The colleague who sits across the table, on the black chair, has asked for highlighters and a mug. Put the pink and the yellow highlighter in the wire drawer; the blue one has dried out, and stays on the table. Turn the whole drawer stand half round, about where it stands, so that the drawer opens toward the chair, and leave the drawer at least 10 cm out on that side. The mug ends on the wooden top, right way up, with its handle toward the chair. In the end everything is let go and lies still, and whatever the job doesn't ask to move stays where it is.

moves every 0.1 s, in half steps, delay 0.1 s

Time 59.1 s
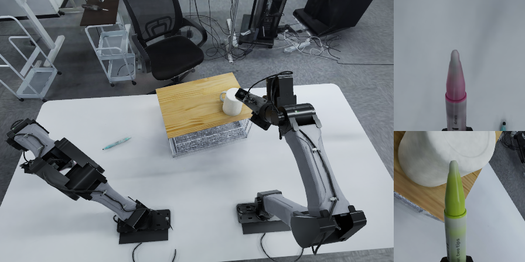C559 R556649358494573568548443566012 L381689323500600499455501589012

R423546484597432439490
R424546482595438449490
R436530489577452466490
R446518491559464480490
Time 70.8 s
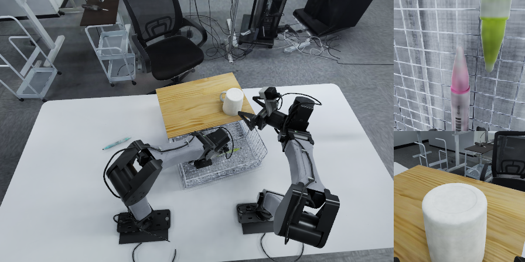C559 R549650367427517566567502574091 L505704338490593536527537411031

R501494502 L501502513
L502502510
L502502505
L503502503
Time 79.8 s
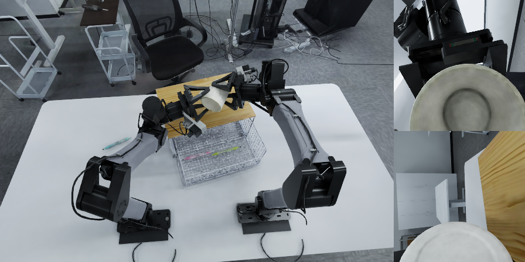C559 R519634371410528535529596498072 L516633361594485531513599509091

L527510506496500500500
L519510503
L513512505
L513510505
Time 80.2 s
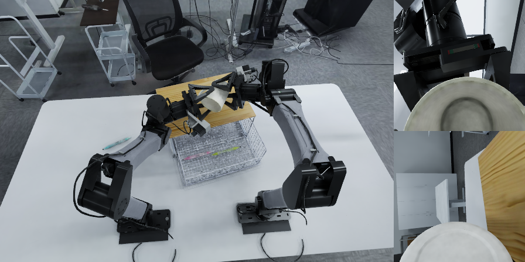C559 R519634371410527535529596498072 L519633361594485531513599509091

L513512505
L511512506
L511510506
L509510505
L506506504
L501502502
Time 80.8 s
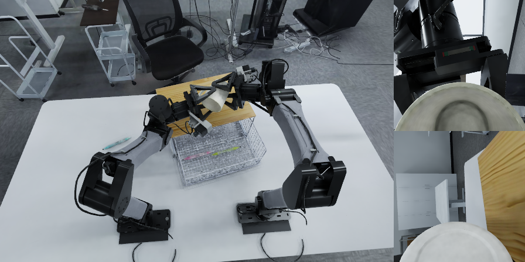C559 R519634371411528535529596498072 L520634361594485531513599508091

hold
hold
hold
L500500500498500501464
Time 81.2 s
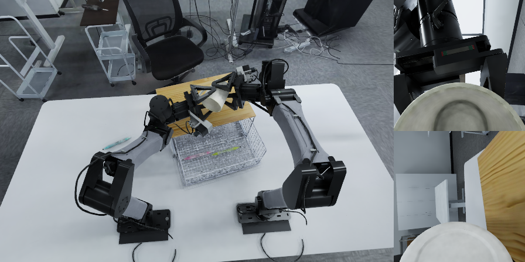C559 R519634371411528535529596498072 L521634362594485532513599508091

L500500500500502500464
L500498500500502500481
L499498498500500500482
R500502500500500500522 L499498498500500500482
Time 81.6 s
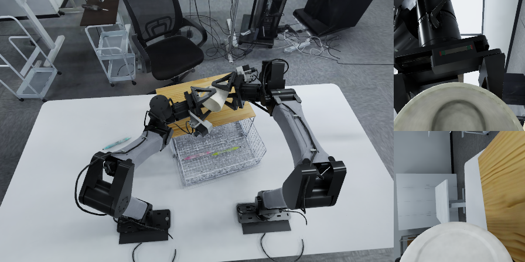C559 R519634371411528535529596498072 L521635362594486532513599507074

R502502499500500500522 L499498498500500500482
R500498491500496500517
R502494486501494502500
R511490475499492503500
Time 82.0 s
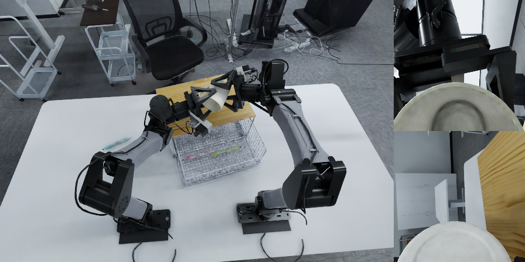C559 R519634370411528535529596498091 L521635362594486532513599507074

R520486467499490503500
R539482460495490504500
R557478461495492504500
R569464467499494507500
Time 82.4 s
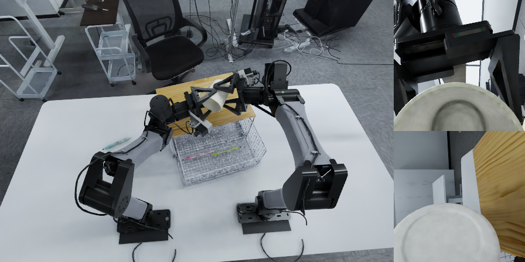C559 R523635367410530533531595497091 L521635362594486532513599506074

R568458470501496508500 L499496498
R555464480501498506500 L499496498
R540476491500500504500 L499496498
R521488497496498506500 L499496498
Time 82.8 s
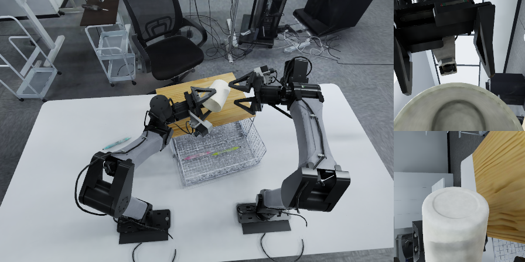C559 R534630364411530536532595500092 L521635362594486532513599506074

R511494500494498507500 L499496498
R505494502495498509500 L499496498
R504490505497498508500 L499496498
R504490505497498508500 L499496498
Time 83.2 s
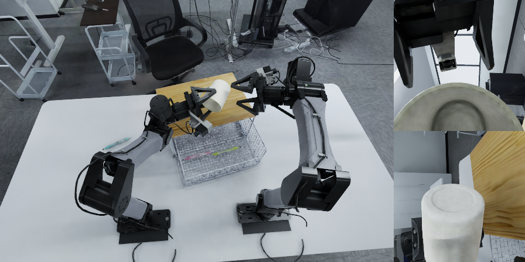C559 R535630364412531536533595500092 L521635362594486532513599506074

R504490505497498508500
R504490505497498508500
R503492501498498505500
R500494500
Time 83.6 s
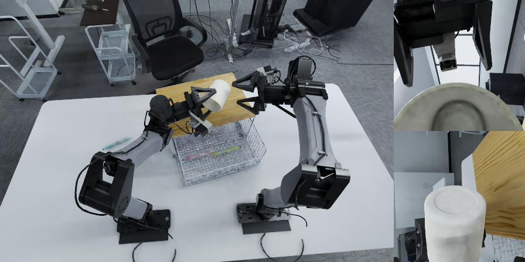C559 R536630364411529535530595499092 L521635362594486532513599506074

hold
hold
hold
hold
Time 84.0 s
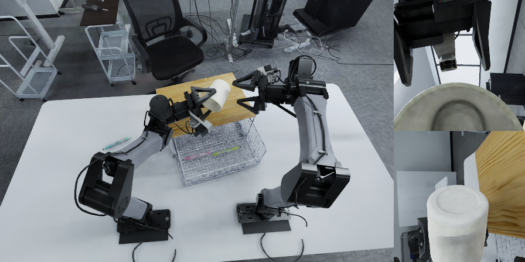C559 R536629364410528534529596499092 L521635362594486532513599507074

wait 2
R516524497478516486460 L497508517469490494490
R533548492456532471460 L491516533438480488490
R554574489437552456460 L487524539409470484490
R570592486426566448460 L485532540394466479490
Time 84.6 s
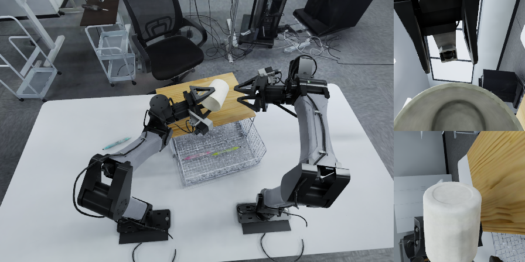C559 R537631364414536536534593488048 L520635363592488538515599493074

R584602482425578441460 L482538539386460476490
R593600478429586435477 L478546538381454474490
R595588482444594433495 L476558539378448473490
R595578486455598435500 L476564539379442475490
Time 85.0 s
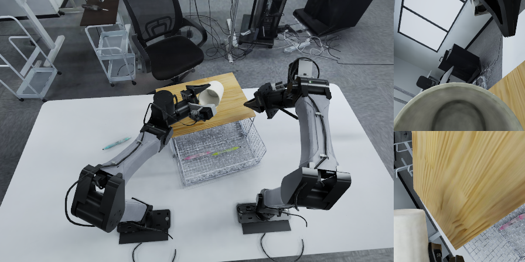C559 R548645363441569542544571446000 L518638368582504557530582451074

R588576487465594437500 L474562536386436475490
R586576486473588440500 L472558530391432477490
R569566487482570449500 L468556527400426477490
R554550489489554457500 L466558526403422480490
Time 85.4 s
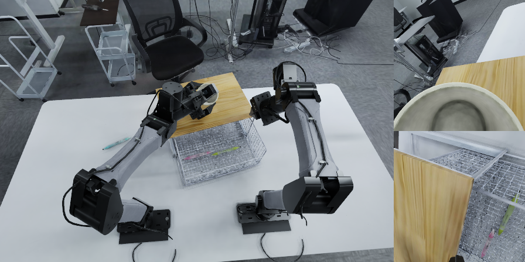C559 R555657359476589539536546419000 L515641371565528570556545430074

R540522497499536470500 L466568526409416482490
R527506501506522480500 L463570525414412484490
R523500503507514486500 L460568522424406488490
R519500503508510488500 L457562521432402491490
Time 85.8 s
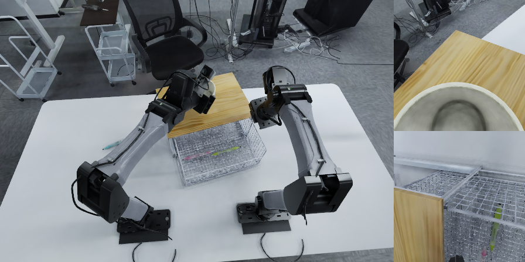C559 R558661358491593537530538412000 L512642376541552575583512446074

R516500502508510490500 L459556521444400497490
R516500502508510490500 L461552522452400502490
R516500502506510489500 L472548526466408502490
R516500502506508489500 L481546531476418504490
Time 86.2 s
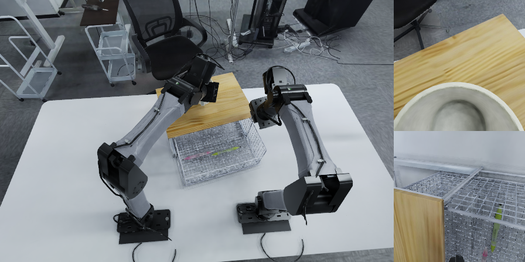C559 R558661358491592537529538412000 L510643381511568573599499486074

R516500502506508489500 L489556529486438502490
R513500501505506491500 L498564529492456501490
R510500502502504495500 L496568515493474503490
R505500502 L502558510494488505490
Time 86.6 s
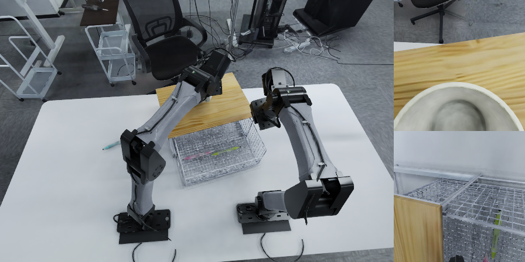C559 R560661358496592540528539412000 L511647386493572569599496514074

L502554504494494507490
L501560502493496508490
L502550504494496507490
L504532505498496505490
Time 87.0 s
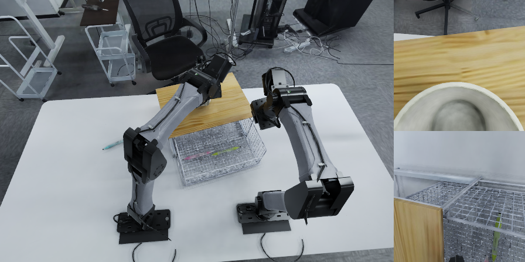C559 R560660358497592540528539412000 L510652386490574566599498516074

L504520505500496504518
L501516502500496504518
L498508495498494505515
L493502485498494505500
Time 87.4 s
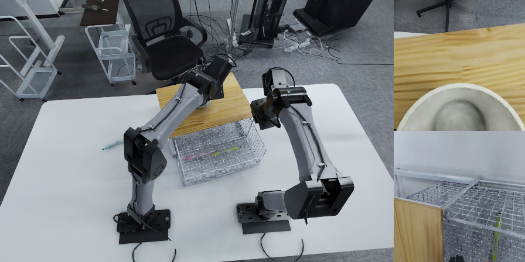C559 R560660358497592540528539412000 L510652385489574566599499517091

L492490467495492509500
L488482448492492510500
L491462436493494510500
L492454429493496510500
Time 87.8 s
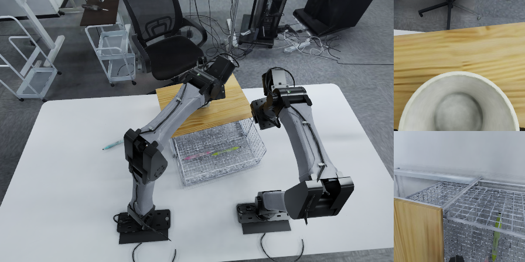C559 R560660358497592540528539412000 L511649382488574566598499518091

L496452432495496509500
L497454440496498506500
L495474460496498506500
L494496476494498507500
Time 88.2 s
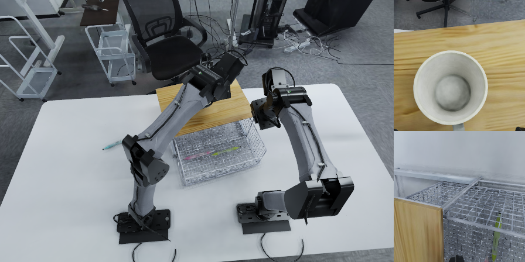C559 R560661358497592540528539412000 L514639374491573568599497517091

L490510487493498508500
L491516491493498510500
L492518493495498509500
L493520494495498509500
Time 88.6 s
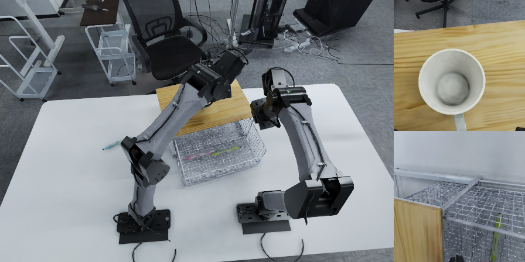C559 R560661358497592540528539412000 L513637373491573568599496517091

L493518494495498509500
L495518494495498509500
L495518494494498507500
L496518495494498507500
L495516498495498504500
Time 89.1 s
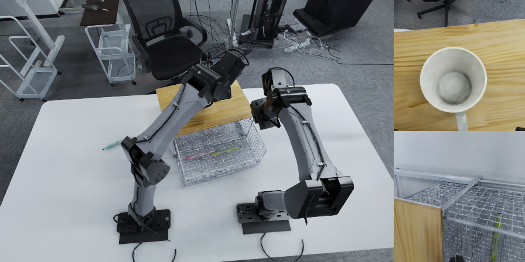C559 R560661358497592540528539412000 L513637372490573567599498517091

L497514499
L500512500
L501504502
hold
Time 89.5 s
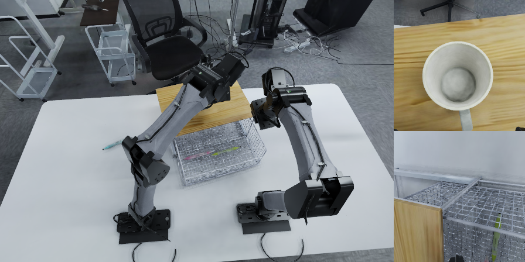C559 R560661358497592540528539412000 L513639371488574566598500518091

hold
R490500498500496500500 L490510492484528503460
R479500496500492500500 L478522479465556505460
R467506495500486500500 L442514484460578498477
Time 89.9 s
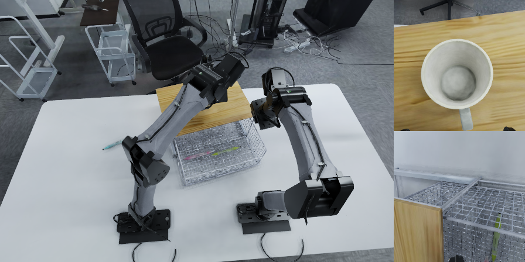C559 R560661358497592540528539412000 L512641371490577564599503513063

R457510493497484499500 L405488494462590489500
R463518495497486499500 L384474515481594478500
R468524497495488498500 L387472531497600469500
R484532498493494499500 L400508545511604466500
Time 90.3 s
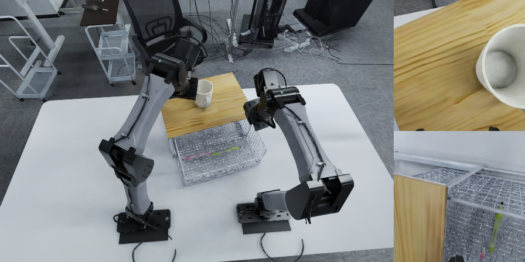C559 R554661358494592539535539415000 L494642373504587549599501489050

R492538501493498499500 L414534563525606463500
R496540502493500499500 L423562567541604460500
R497538503495500498500 L426566575559600456500
R496538506495500498500 L425580586576588455500
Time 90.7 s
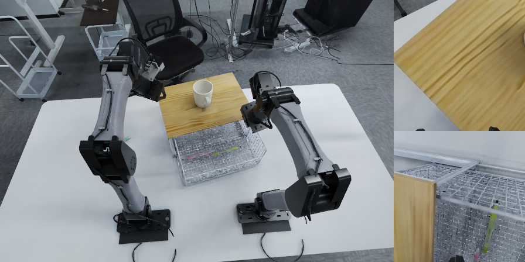C559 R553666357494594534537534414000 L466652379536584540587485452050

R496538506495500498500 L423584596588578456500
R496536506495500498500 L447584596593564458500
R496534506496500500500 L471580596595554462500
R496524511 L509568579577540467500
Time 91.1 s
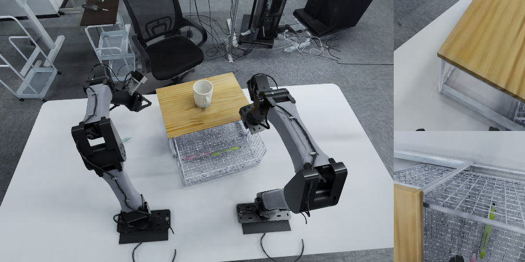C559 R553670357495595531538530412000 L450673390562564545568485428050

R495518513 L530554568559530471500
R493514519 L538528555544518480500
R493510519 L544514548532512488500
R492506521 L552504542522510490500
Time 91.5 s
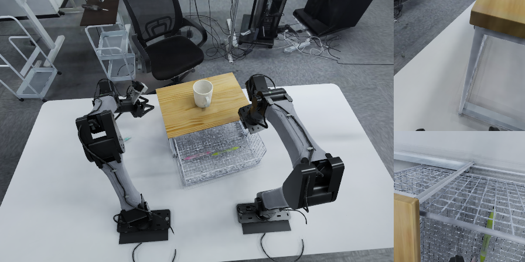C559 R552673358495596529538528412000 L451687398570550550560496420050

R490502522502500499500 L555504539517510488500
R490500522 L549506531512510488500
R490498522 L540508521508510488500
R494498516 L527506512506508489477
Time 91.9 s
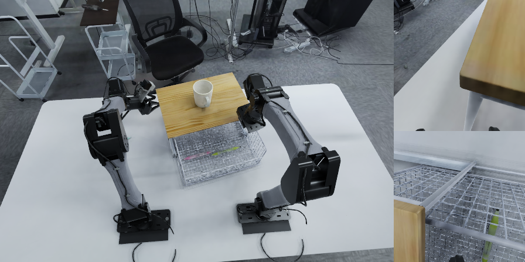C559 R551675360495596527538527412000 L458688403572547551558500419050

R495496513503500501500 L520502504506508489477
R497494512 L512500503507508490488
R496494511 L513502499505508491500
R496496506 L513502499505508491500
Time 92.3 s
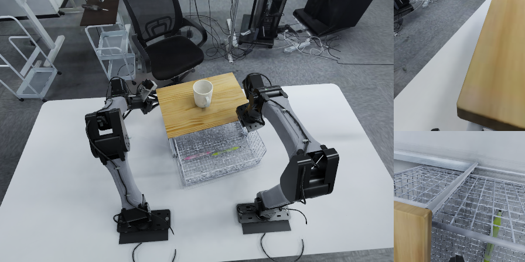C559 R551675361495596527539526412000 L460688404573546551558500418028

R498496505 L513502499505508491500
R498496505 L513502499505508491500
R498496505 L513502499505508491500
R498496505 L513502499504508489500
R497498503 L510500498502508490500
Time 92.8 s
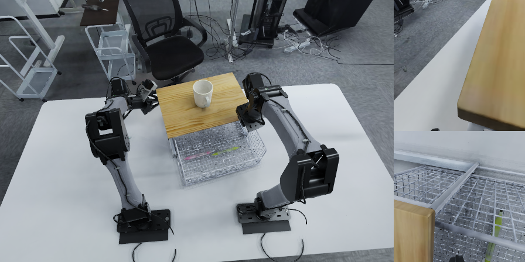C559 R551675361495596527539527412000 L460688404573545551557500418028

L508498499501506493500
L505494498
L503492501
L501492502
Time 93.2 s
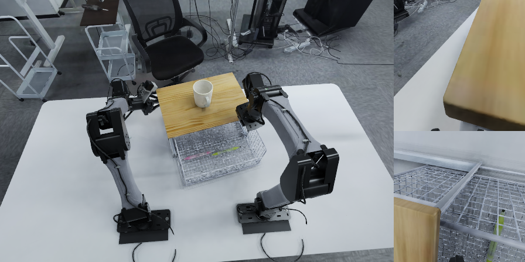C559 R551674362495596528539528412000 L461689404576542549555498417028

L499494503
L499496503
L499496503
L499496503
L499496503
L499496503
L499496503
L499496503
L499496503
hold
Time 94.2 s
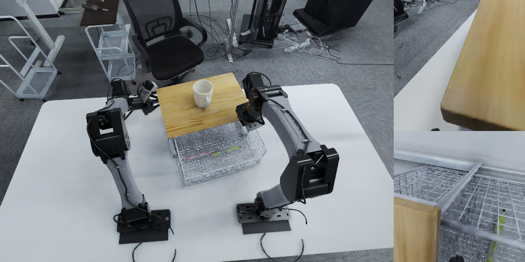C559 R551674362495596528538528412000 L462689404577541549555498416028

hold
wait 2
R500500504500500500506 L497500499500500500495
R499500507 L497500499500500500495
R499498512502500499500 L499502498500500500491
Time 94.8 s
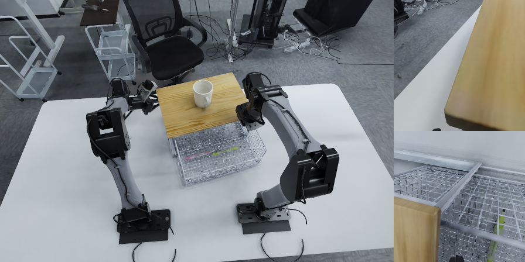C559 R551674362495596528538528412000 L462688404577541549555499416025

R497496517 L498502496500500500491
R496492521 L500500491500500500491
R496492526504500500500 L500500485500502500492
R497494537505496498500 L499500470500504500494
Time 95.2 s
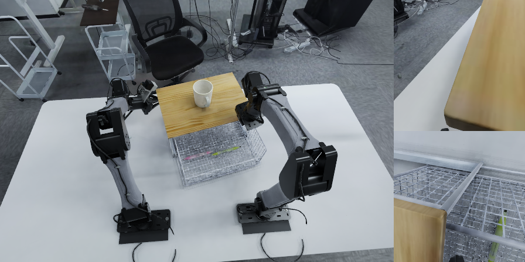C559 R550675363495596527538527412000 L462688404577541549555499416012

R497494547507494497500 L497500455501506497495
R503494560508484494500 L496500423499508498495
R508494571511474491500 L499498395498512496495
R512492576513460485500 L507498363496516495495
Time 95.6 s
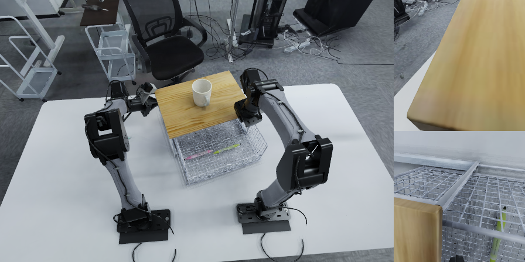C559 R550675367496597525541524412000 L459689400576542550555502416006

R517492578514450483500 L514498345498518495495
R516490576515442480500 L528500332497522493506
R514490575515436480500 L539498327496522491500
R506490576513434481500 L548498334496524491500
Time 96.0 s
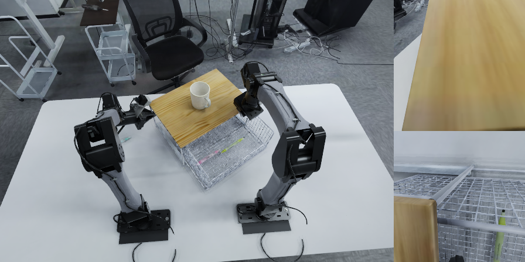C559 R552675375498597525560521423000 L457689382576543549553502415006

R499492577512434482500 L554500336493522490500
R487494583512434484500 L561500348493520490500
R479496584512434484500 L566500354491518491500
R467494598518434486500 L570500372491516491500
